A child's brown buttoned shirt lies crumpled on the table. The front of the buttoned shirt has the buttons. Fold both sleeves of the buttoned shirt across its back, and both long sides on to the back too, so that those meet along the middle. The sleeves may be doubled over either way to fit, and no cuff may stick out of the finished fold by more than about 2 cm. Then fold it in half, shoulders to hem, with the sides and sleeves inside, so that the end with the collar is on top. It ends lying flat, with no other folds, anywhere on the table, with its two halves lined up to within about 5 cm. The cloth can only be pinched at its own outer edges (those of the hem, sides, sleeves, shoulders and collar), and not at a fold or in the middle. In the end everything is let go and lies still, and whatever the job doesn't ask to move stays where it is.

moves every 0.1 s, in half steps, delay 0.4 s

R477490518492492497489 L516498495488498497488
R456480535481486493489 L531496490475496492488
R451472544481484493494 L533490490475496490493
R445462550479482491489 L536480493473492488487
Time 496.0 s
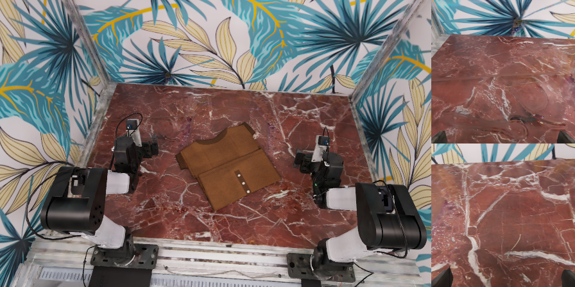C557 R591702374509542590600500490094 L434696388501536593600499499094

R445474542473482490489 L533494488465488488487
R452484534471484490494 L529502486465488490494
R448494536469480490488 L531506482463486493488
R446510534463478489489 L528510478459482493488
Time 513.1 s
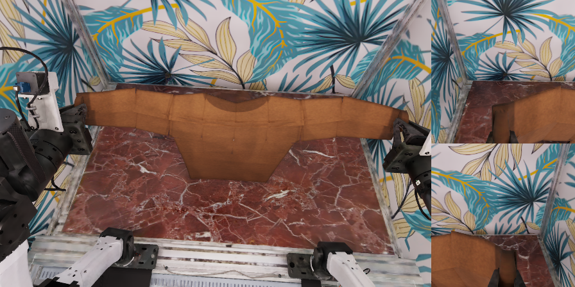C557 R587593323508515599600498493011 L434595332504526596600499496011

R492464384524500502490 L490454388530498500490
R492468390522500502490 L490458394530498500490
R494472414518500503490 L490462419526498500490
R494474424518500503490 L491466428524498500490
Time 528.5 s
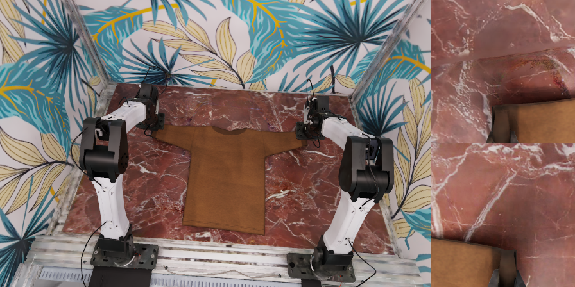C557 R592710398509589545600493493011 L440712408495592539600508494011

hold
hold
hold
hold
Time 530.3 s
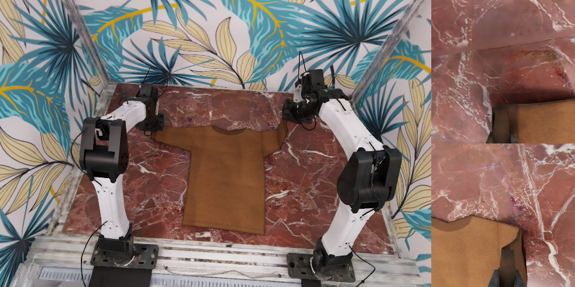C557 R563678396478586546596528493011 L439712406495593535600508494011

R404492507496502522490
R404494507495502520490
R404500509497502518490
R403504513501504514490
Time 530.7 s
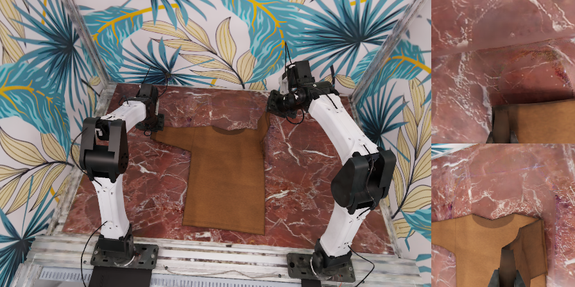C557 R545669396467582548591540494011 L440712407495593535600508494011

R407510515501504512490
R409516519503504508490
R412520524505506508490
R422520524506506506490
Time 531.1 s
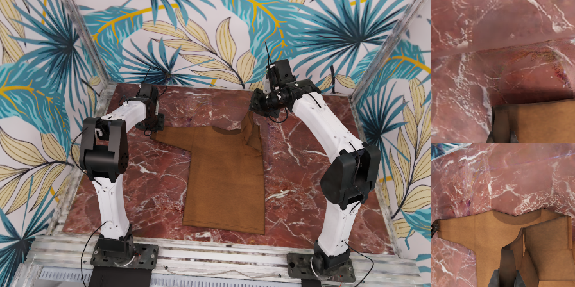C557 R531670396462581545589546493011 L440712407495593536600508494011

R429532521507506514490
R435540523507506520490
R449554522508506527490
R457572519506504532490
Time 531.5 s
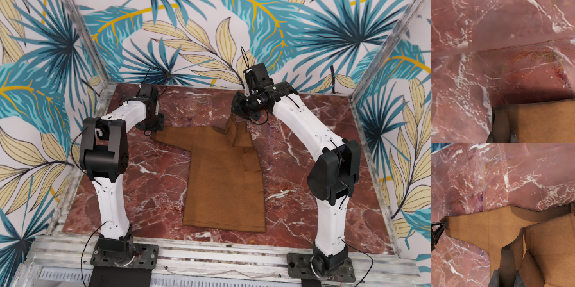C557 R516674396460581543588547493011 L440712407495593536600508494011

R475576516507502540490
R485560515511500547490
R511532517516500557490
R536500519521500565490
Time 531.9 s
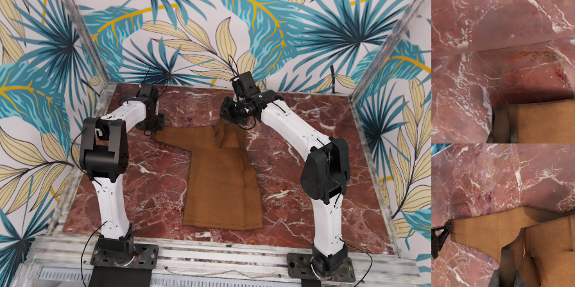C557 R508682397457578545585552491011 L440712407495593536600508494011

R546476521524500554490
R540456521527496542490
R517442519528492530490
R509452509525490514490
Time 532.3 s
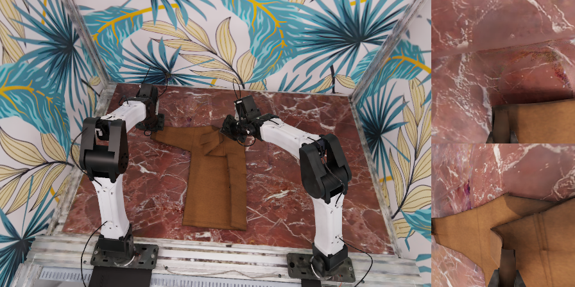C557 R510704395448574542577562485011 L440712407495593536600508494011

R508468501520490505490
R514480499516492497490
R512482497514492497490
R512488497511494487490
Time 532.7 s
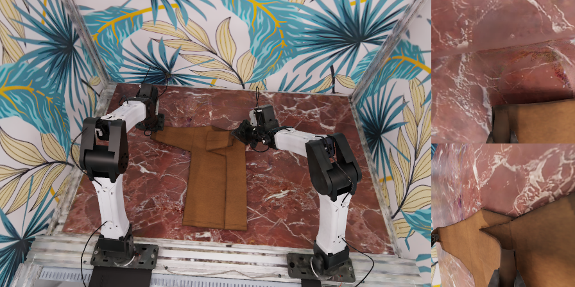C557 R520708398440565547566573484011 L440712407495593536600508494011

R512494497509496479490
R512498497506496473490
R508490501507498479490
R500488504507496479490
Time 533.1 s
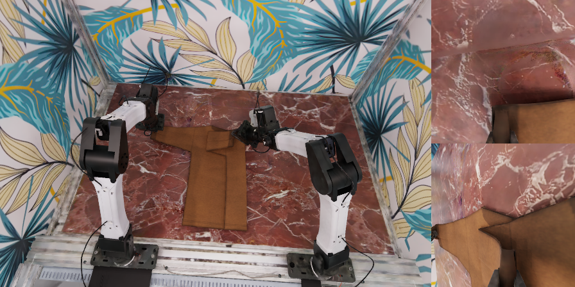C557 R520709397439564547568572489011 L440712407495593536600508494011

R500496502504496478490
R502502502502496474490
R502508500502498476490
R504514498501498482490
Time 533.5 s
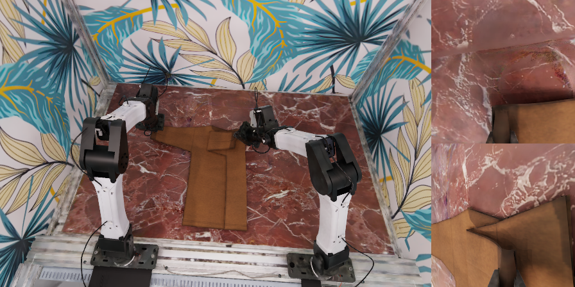C557 R522711397447570547576564489011 L440712407495593536600508494011

R506518496499498488490
R506514498498498494490
R502508502
R500502504
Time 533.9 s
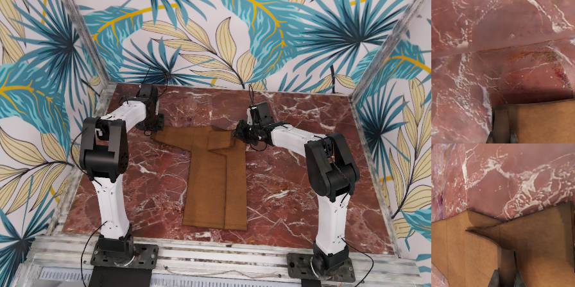C557 R522709398454575548582556492011 L440712407495593536600508494011

R500502504
hold
hold
hold
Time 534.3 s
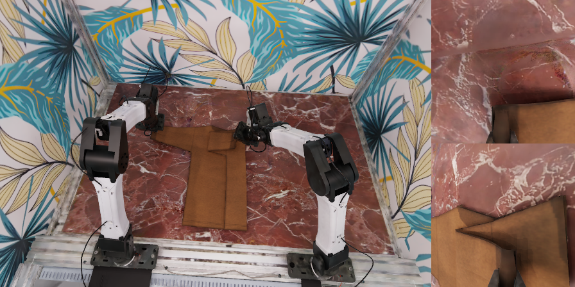C557 R522711397456577546584553491011 L440712407495593536600508494011

hold
hold
hold
R498498502502500500519
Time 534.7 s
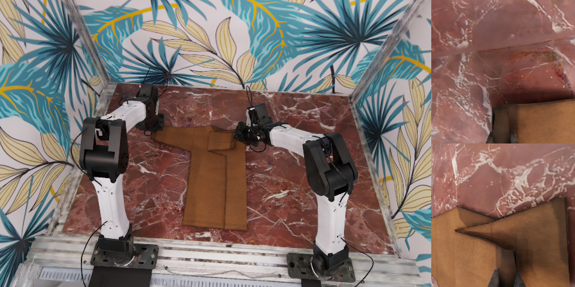C557 R522712397456577546585553492011 L440712407495593536600508494011

R498498502502500500519
R500498502502500500516
hold
hold
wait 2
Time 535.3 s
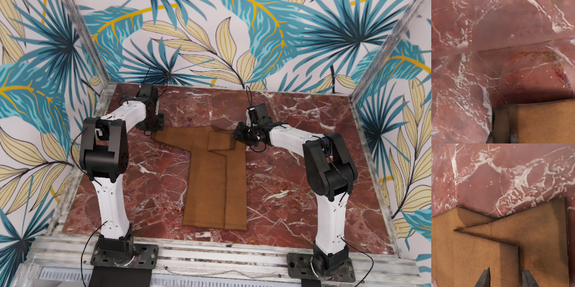C557 R522712397456577546585553492029 L440712407495593536600508494011

hold
hold
hold
hold
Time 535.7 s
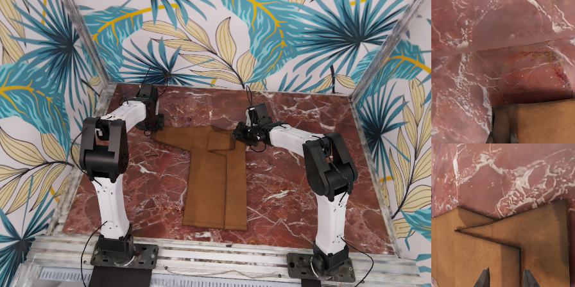C557 R522711397456577547585553492029 L440712407495593536600508494011

R512474497
R526448496
R528436494
R532426498504494498500 L514474493500500494490
R524416500510486495500 L527448486499500486490
R518420497514480493500 L539422479499500480490
R510436493510482495500 L533420486501498482490
R509448489510478493500 L537398487505498480490
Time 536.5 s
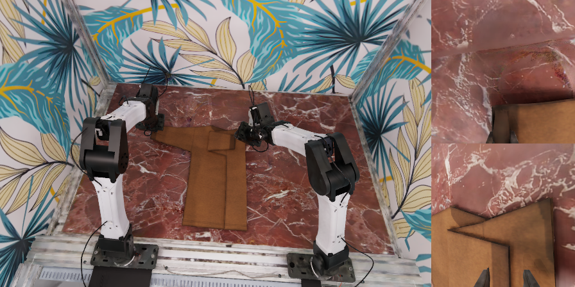C557 R526711397458579545586551491029 L440712407495593536600508494011

R511452491511474491500 L541388485506498477490
R516448493515470489500 L547382479504498474490
R512448495514476493500 L537402481503498480490
R510442495516476493500 L543404481502498478490
